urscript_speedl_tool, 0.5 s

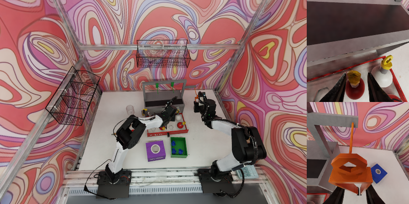R 327 725 604, -6 37 93, 99 -6 9, 35. L 126 818 558, 29 66 69, 96 -19 -22, 41. Camera 891, 0 77 64, 100 1 0

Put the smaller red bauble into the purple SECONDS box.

speedl(in_tool([0.005, 0.000, 0.019, 0.00, 0.00, 0.00]), a=5) # right
rq_move(171) # right
speedl(in_tool([0.001, 0.000, 0.000, 0.00, 0.00, 0.00]), a=5) # left
rq_move(148) # left
